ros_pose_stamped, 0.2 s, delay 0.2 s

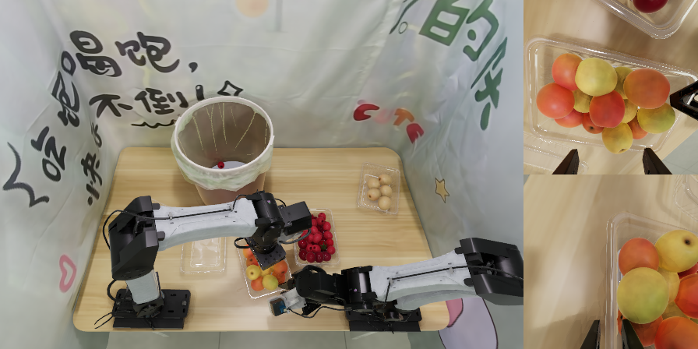R 37 -46 36, 19 63 -76, 86 27 44, 19. L 108 10 107, -1 0 -100, -86 -50 0, 53. Camera -152 21 898, 54 0 -84, 1 -100 1
right_pose: {position: {x: 0.0375, y: -0.0456, z: 0.0360}, orientation: {x: -0.502, y: -0.792, z: -0.335, w: 0.094}}
right_gripper: {position: 0.0188}
left_pose: {position: {x: 0.1079, y: 0.0102, z: 0.1066}, orientation: {x: 0.867, y: -0.498, z: -0.003, w: 0.001}}
left_gripper: {position: 0.0527}

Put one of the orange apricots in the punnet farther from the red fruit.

right_pose: {position: {x: 0.0370, y: -0.0476, z: 0.0341}, orientation: {x: -0.504, y: -0.793, z: -0.330, w: 0.091}}
right_gripper: {position: 0.0090}
left_pose: {position: {x: 0.1079, y: 0.0102, z: 0.1067}, orientation: {x: 0.867, y: -0.499, z: -0.003, w: 0.001}}
left_gripper: {position: 0.0517}
